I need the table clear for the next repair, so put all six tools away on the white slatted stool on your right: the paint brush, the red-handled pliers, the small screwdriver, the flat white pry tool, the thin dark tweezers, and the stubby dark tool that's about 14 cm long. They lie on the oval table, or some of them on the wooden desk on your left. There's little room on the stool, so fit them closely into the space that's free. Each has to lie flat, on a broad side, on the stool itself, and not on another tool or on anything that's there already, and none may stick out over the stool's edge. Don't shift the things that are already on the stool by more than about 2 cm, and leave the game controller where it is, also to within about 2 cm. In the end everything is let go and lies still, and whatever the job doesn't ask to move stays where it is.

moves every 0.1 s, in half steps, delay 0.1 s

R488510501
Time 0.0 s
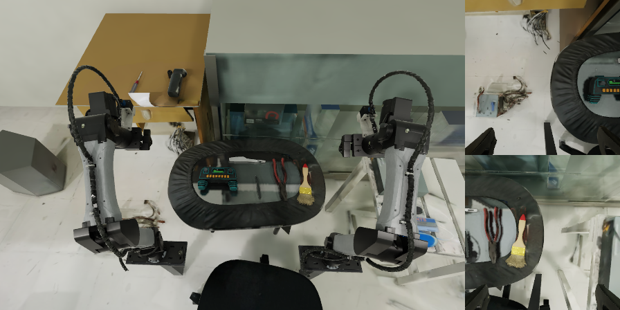C557 R594670363499589545600501500093 L419668371502588547600499497093

R478520501
R449546503494498499460
R429560505489500498460
R410578510485500497460
R403588513483504498480
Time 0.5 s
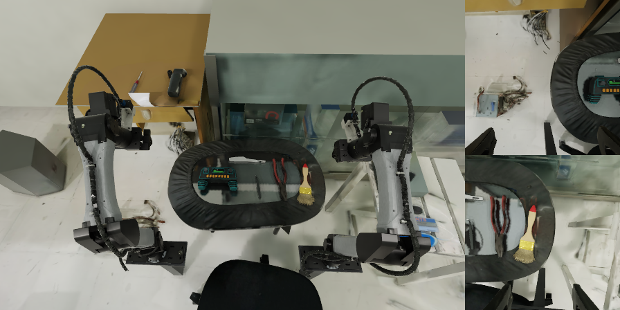C557 R583679362496593537600502506049 L419668371502588547600499497093

R400596518483508496490
R397600523483510496500
R395604523481512496500
R395604523483512496500
R392604522483510498500
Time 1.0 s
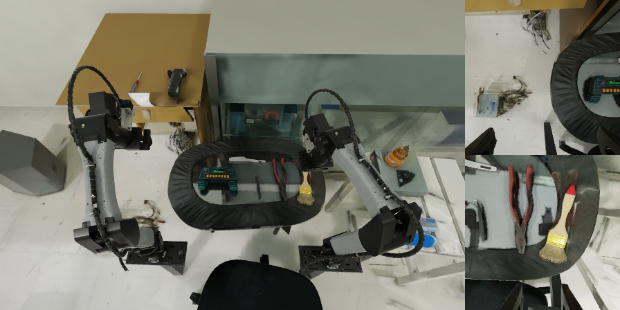C557 R562698362496598521599501511035 L419668371502588547600499497093

R390604520483510498500
R393600517483508498500
R393596516481506498500
R399582516484506502500
R401568518486506503500
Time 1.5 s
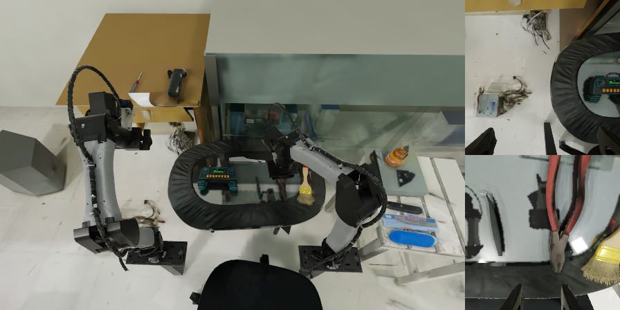C557 R539722364502600503599498511035 L419668371502588547600499497093

R419560514493506504500
R432558509497504505500
R454554504
R466548503
R480542502
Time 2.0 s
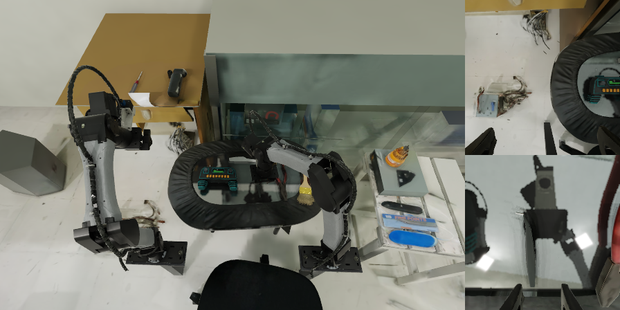C557 R526735366501600499600499510035 L419668371502588547600499497093

R489538496
R494528493
R496518491
R496514491
R499512488
